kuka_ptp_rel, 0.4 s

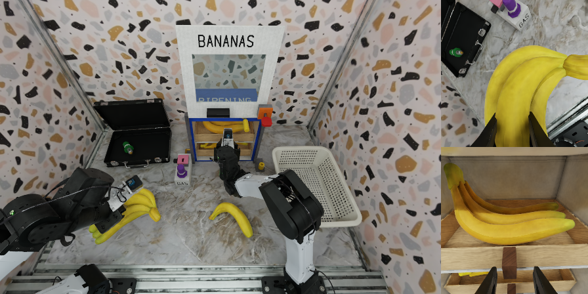R joints 33 114 61 41 33 7, 498 -98 159, 99 -2 -16, -2 -100 -2, 41. L joints -37 55 69 -75 -15 19, 186 220 246, 53 -8 -84, -68 -64 -37, 31. Camera -60 -57 795, 64 -2 -77, -1 -100 1

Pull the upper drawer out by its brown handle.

R: PTP_REL {A1 -1.15, A2 2.41, A3 4.16, A4 -1.78, A5 -1.17, A6 -0.45}
R: GRIP(39.7)
L: PTP_REL {A1 0.54, A2 0.08, A3 0.14, A4 -0.03, A5 0.63, A6 0.24}
L: GRIP(0.0)
